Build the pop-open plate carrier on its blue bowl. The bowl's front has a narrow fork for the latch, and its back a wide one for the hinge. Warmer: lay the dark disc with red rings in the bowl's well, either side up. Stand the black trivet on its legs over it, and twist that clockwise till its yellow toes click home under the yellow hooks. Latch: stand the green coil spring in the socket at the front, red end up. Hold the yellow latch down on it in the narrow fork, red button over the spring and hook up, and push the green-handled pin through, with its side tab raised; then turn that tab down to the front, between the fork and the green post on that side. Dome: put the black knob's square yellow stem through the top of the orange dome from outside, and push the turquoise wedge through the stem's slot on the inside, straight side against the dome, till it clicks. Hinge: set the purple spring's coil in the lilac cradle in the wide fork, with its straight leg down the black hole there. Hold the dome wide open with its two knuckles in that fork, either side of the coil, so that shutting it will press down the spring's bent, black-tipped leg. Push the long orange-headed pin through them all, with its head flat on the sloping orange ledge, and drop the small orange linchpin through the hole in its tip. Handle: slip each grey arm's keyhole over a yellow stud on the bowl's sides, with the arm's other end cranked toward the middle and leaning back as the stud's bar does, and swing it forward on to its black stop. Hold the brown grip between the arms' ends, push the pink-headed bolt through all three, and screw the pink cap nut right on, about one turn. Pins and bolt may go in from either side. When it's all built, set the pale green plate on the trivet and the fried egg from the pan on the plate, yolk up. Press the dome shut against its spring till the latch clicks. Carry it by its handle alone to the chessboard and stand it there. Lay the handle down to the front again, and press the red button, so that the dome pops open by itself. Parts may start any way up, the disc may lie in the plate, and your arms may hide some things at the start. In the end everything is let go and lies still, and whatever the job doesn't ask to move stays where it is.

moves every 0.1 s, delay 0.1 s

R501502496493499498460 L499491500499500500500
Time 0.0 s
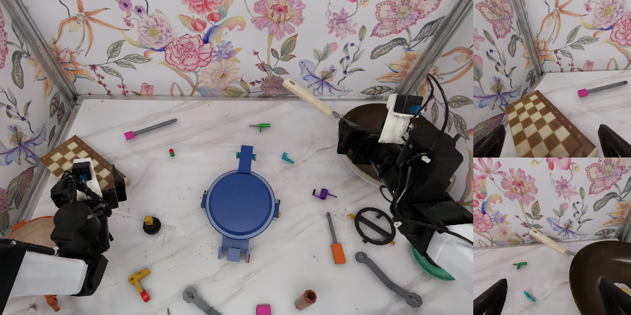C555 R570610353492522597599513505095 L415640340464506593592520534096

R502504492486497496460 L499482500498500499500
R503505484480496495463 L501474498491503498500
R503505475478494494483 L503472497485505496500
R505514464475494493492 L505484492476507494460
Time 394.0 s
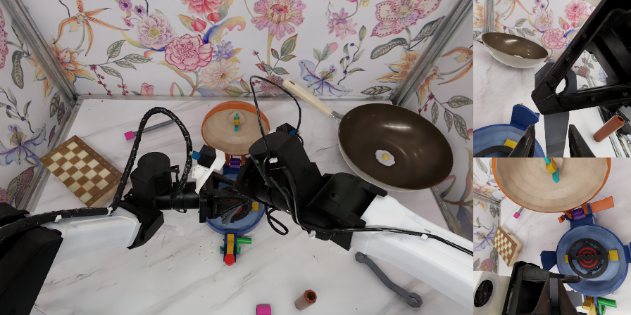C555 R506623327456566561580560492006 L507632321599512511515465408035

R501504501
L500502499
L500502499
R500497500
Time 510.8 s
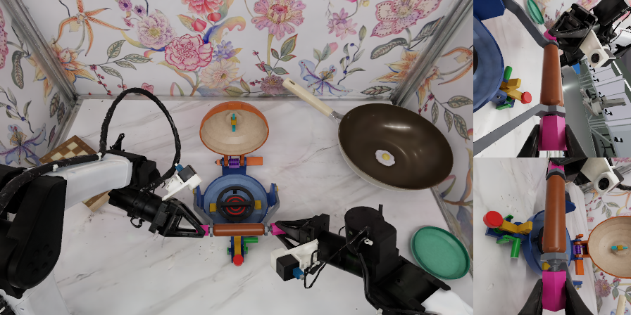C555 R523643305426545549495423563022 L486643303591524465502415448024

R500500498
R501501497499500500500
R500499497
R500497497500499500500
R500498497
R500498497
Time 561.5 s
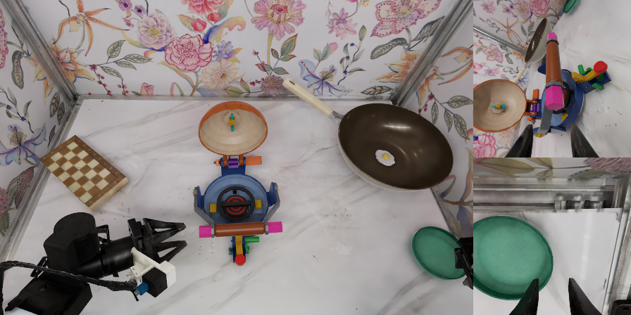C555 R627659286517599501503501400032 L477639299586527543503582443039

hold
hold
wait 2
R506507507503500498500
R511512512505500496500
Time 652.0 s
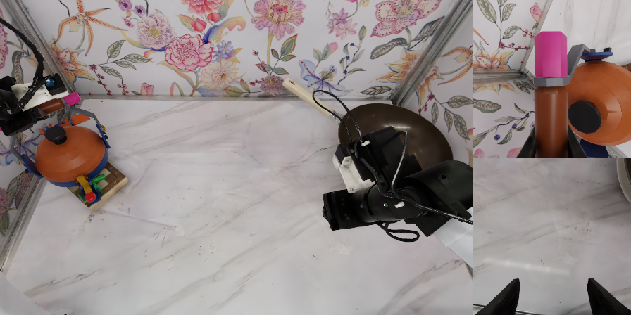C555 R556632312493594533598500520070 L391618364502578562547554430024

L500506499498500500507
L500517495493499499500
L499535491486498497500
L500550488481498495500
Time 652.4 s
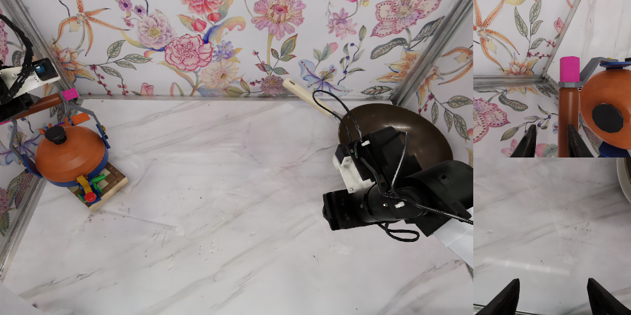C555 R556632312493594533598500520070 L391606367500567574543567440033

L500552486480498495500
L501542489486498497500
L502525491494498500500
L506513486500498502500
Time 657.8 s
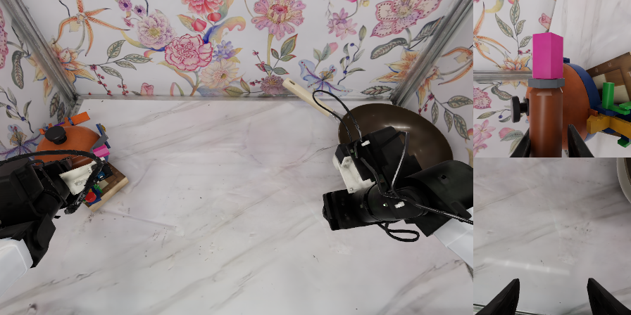C555 R556632312493594533598500520070 L407638341485544588529588461035

L499491487499499500508
L499483482
L502480476501499501494
L502479474501499501494
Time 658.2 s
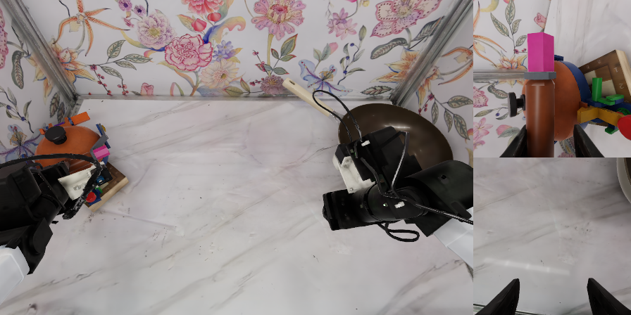C555 R556632312493594533598500520070 L408637336485547587529586459044

L505488478495496501460
L507499483489492501460
L508512491484488501480
L506514497484485502500
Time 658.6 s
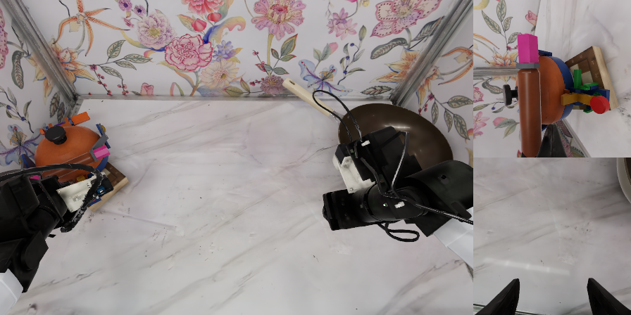C555 R556632312493594533598500520070 L413639328483558580531580448000

L497505502491486502500
L492504505493485502500
L490500508495485503500
L493498513496486503500
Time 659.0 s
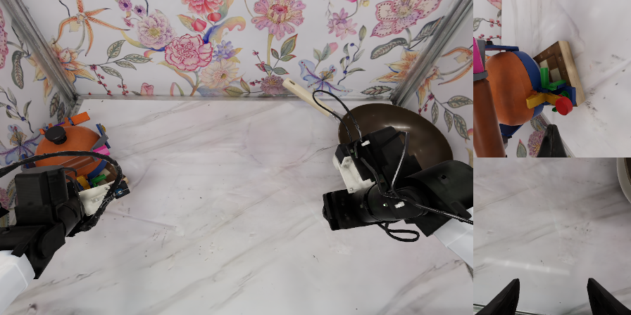C555 R556632312493594533598500520070 L415648325475572565536569438000

L494497514496487502500
L492494514497488502500
L492491514498489502500
L494491514499491502500
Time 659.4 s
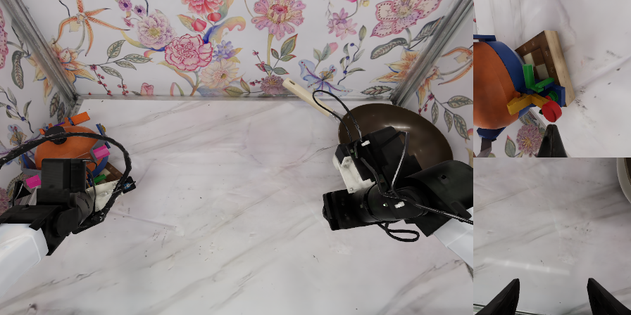C555 R556632312493594533598500520070 L414653326469578554540563433000

L495489513502493502500
L494490514504494501500
L493490515506496501500
L492491517506497501500
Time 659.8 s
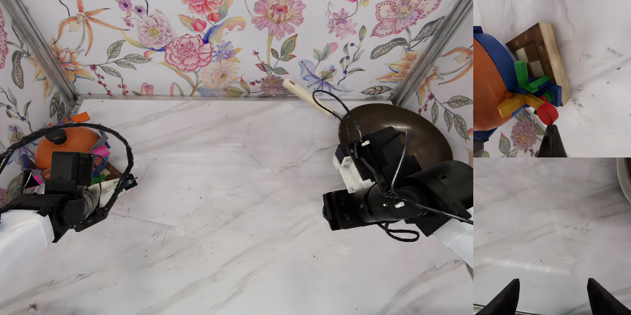C555 R556632312493594533598500520070 L414655326466581548544559432000

L494489517507498502500
L494486518508498502500
L495484518509498502500
L495484518509498501500
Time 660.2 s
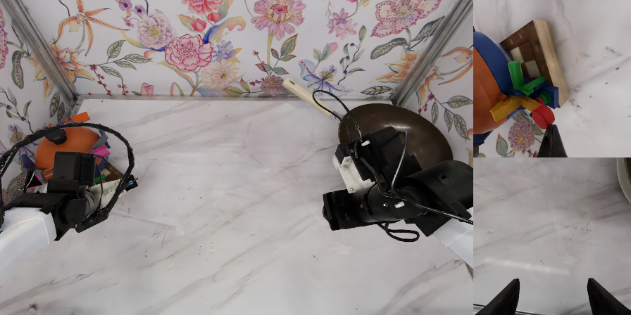C555 R556632312493594533598500520070 L414656326465581547544558431000

L495484518509498501500
L495485517508498501500
L495486516508498501500
L496488513506499501500
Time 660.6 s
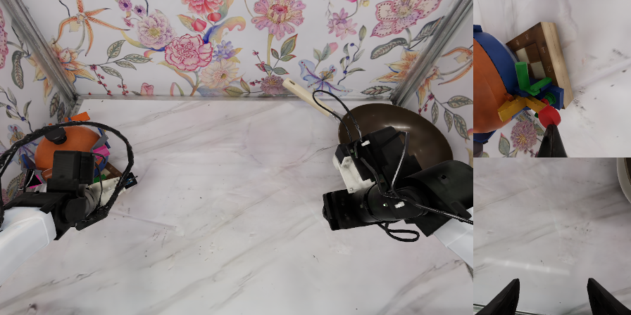C555 R556632312493594533598500520070 L413654328464579550544561434000

L498492508504499501500
L499496503
hold
hold
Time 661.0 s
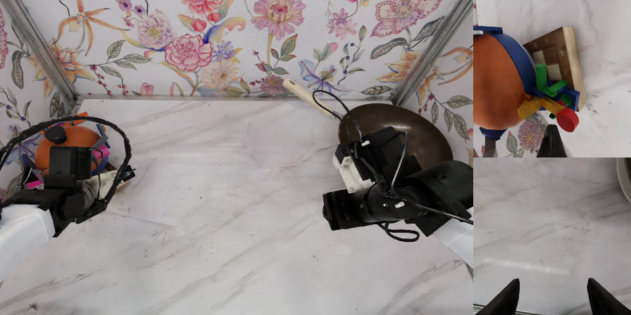C555 R556632312493594533598500520070 L412652331463577552544564437000

L501501499
L501501499
L501501499
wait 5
L502503502501501500500
L504504505504501499500
L503507505503501499500
L503511503
L503515500
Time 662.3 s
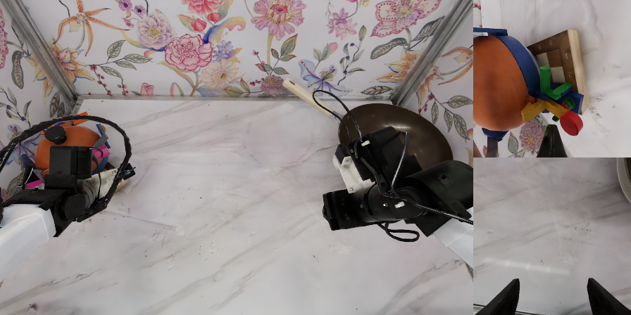C555 R556632312493594533598500520070 L412652332463576554545566439000

L503517498
L503516498
L502515498
L502514498
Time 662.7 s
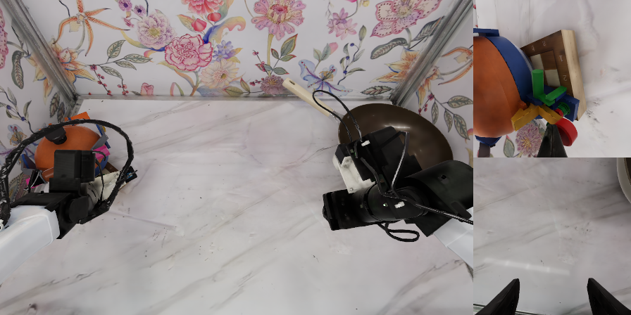C555 R556632312493594533598500520070 L412655332463576554545565439000

L502515497499501500500
L501517494
L500519492496501500500
L500519489495501500500
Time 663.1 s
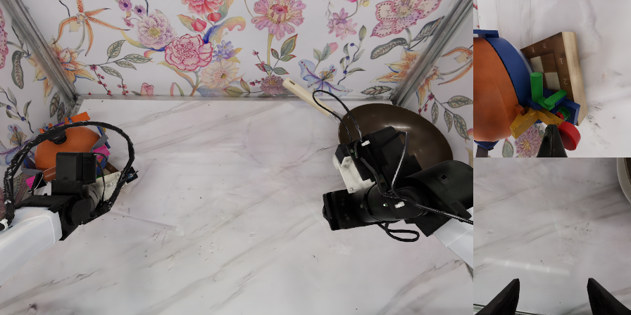C555 R556632312493594533598500520070 L412657333463574555545567440000

L501518489494501500500
L502516489495501499500
L501516489495501499500
L501515489495501499500
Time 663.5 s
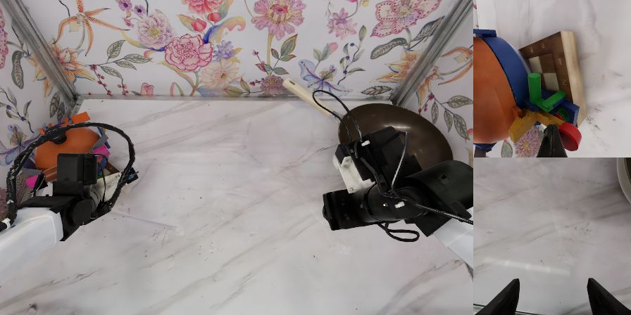C555 R556632312493594533598500520070 L412657333462574555544567440000

L502515489495501499500
L502515489495501499500
L502514489495501499500
L502512490495501500500
L501510492495501500500
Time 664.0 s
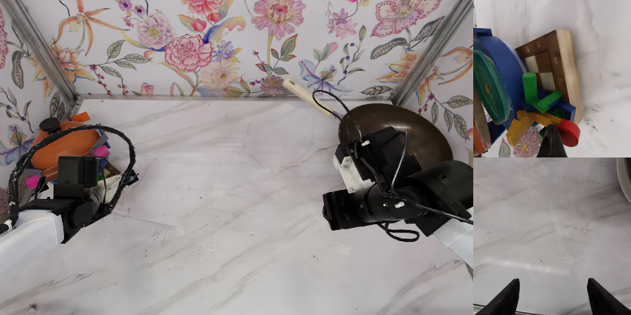C555 R556632312493594533598500520070 L412659332462574555545567440000

L501509492495501500500
L500509492495501500500
L501508492495501500500
L501507493496501500500
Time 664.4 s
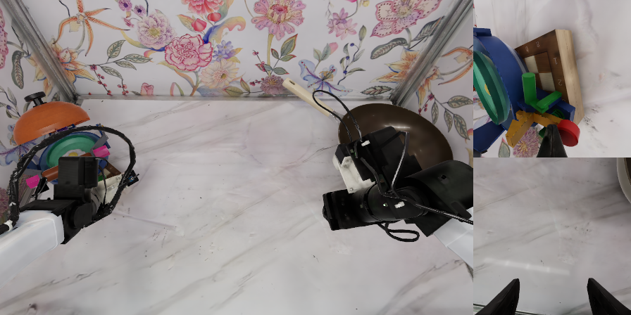C555 R556632312493594533598500520070 L412659332462574555544567440000

L501507493496501500500
L501507493496500500500
L501507493496500499500
L501507494496500499500
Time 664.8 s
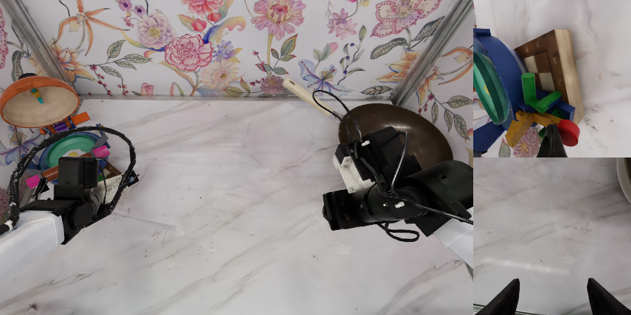C555 R556632312493594533598500520070 L412659332462574555544567440000

L500507493496500499500
L501507494496500499500
L501506494496500499500
L501506494496500499500
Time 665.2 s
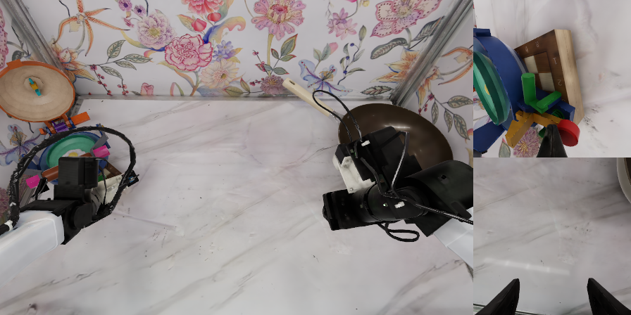C555 R556632312493594533598500520070 L412659332462574555544567440000

L501506494496500499500
L501506494496500499500
L501502494496500499500
L501498494496500499500
L501494494496500499500
L501490494496500499500
L501484495
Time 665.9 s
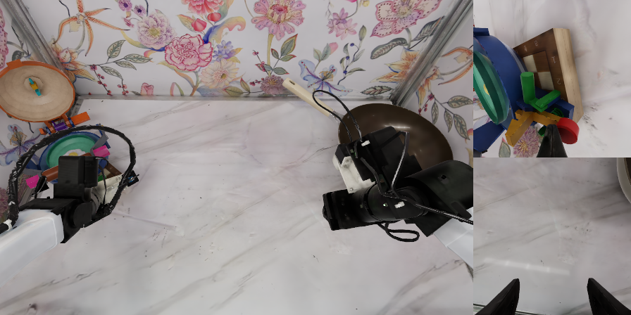C555 R556632312493594533598500520070 L412659331463576553544565438000

L500476500
L504466503504500500500
L507457505508500500500
L512443506514500501518
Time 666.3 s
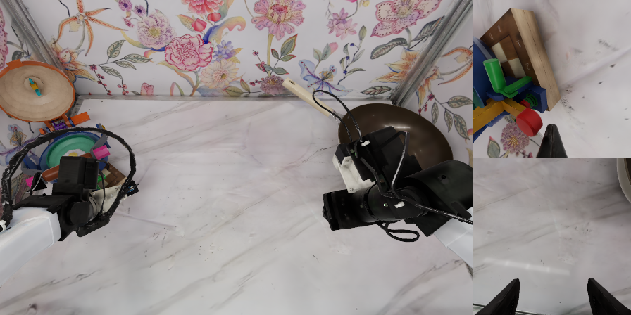C555 R556632312493594533598500520070 L413661323464584541544554428000

L516429509519499500518
L517426506521497500530
L516429502520495501518
L513439501519495501527
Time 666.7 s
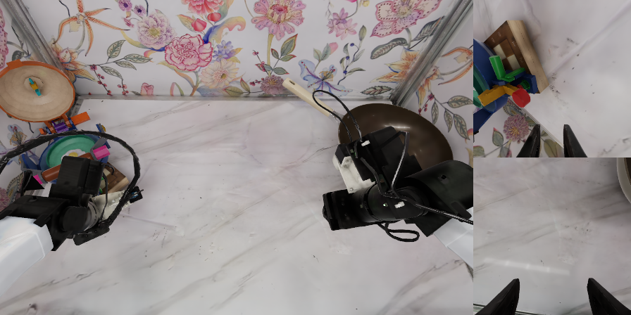C555 R556632312493594533598500520070 L419652316467585541541552425029

L511444502518494501519
L507449507519494500527
L507451512520494499518
L503455519521494498510
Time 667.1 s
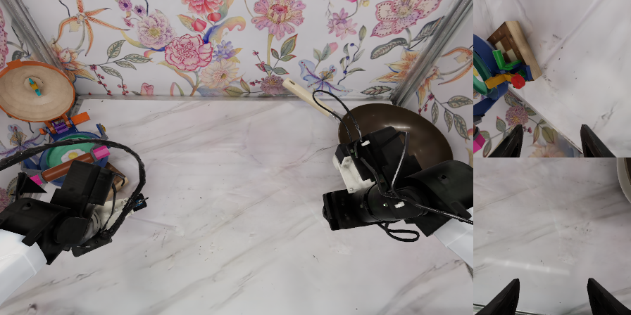C555 R556632312493594533598500520070 L424646308465585539540551424064

L502458524521494498500
L501460528522495498500
L502461530522496498500
L503461531523497497500
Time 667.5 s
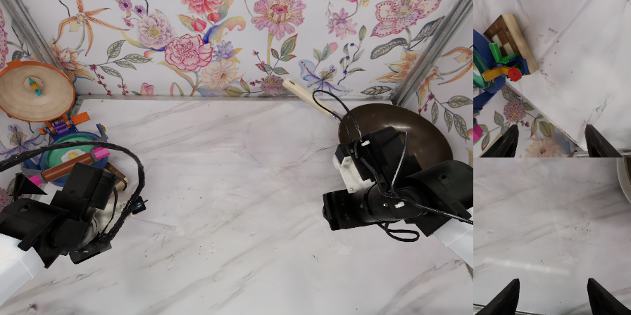C555 R556632312493594533598500520070 L424645306463585537541551424069

L504461532523497497500
L504464530521498497500
L504473526517498497500
L503485519512499498500
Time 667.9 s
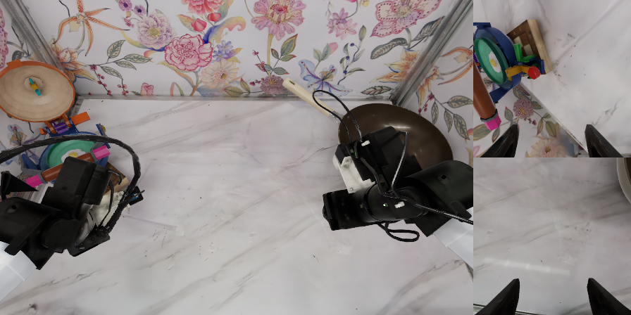C555 R556632312493594533598500520070 L424638310462581545543559431069

L503493513508500498500
L503496509505500498500
L502498505503500499500
L501501502
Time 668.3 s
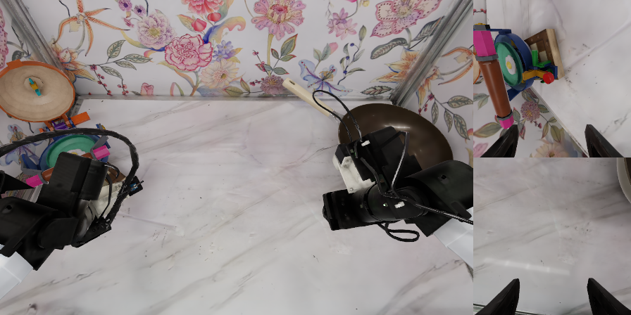C555 R556632312493594533598500520070 L424635314463577552544564437069

hold
L500502499
L500503498
L500503498
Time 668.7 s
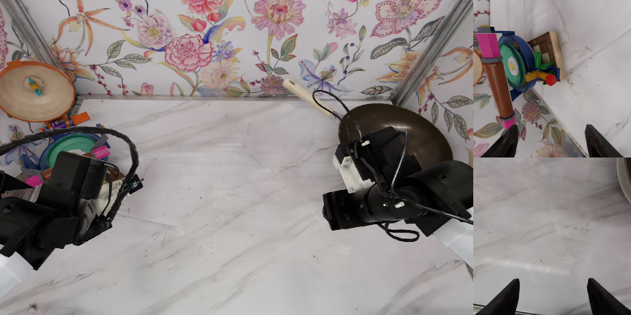C555 R556632312493594533598500520070 L424635314463577553544564437069

L500503498
L500503498
L500502498
L500503498
L499502499
L499502499
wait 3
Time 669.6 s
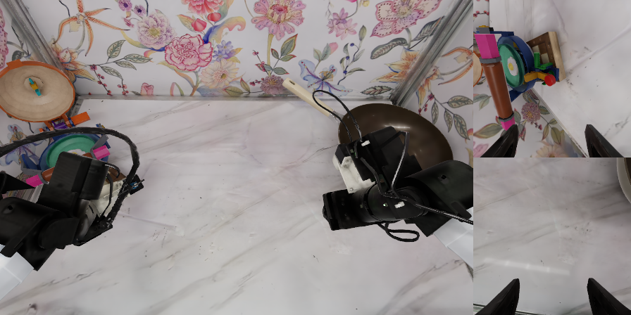C555 R556632312493594533598500520070 L425635314463577553544564437069

hold
hold
hold
hold
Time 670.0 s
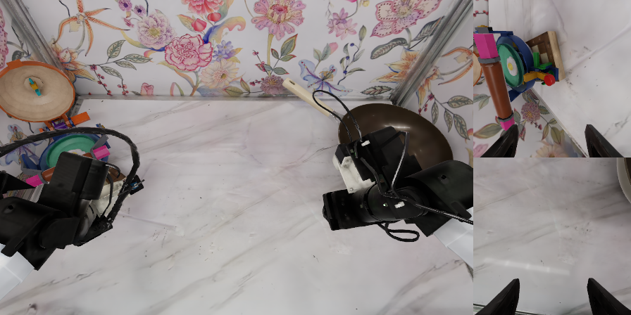C555 R556632312493594533598500520070 L425635314463577552544564437069

hold
hold
hold
hold
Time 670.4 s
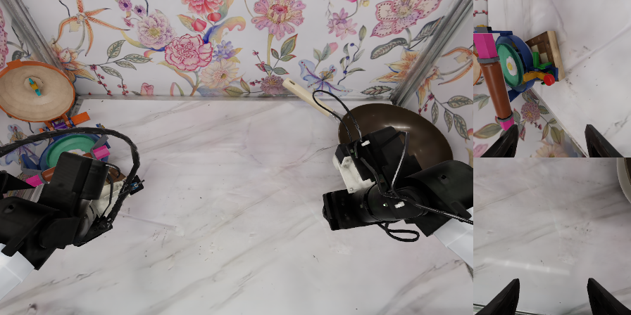C555 R556632312493594533598500520070 L425635314463577552544564437069

done
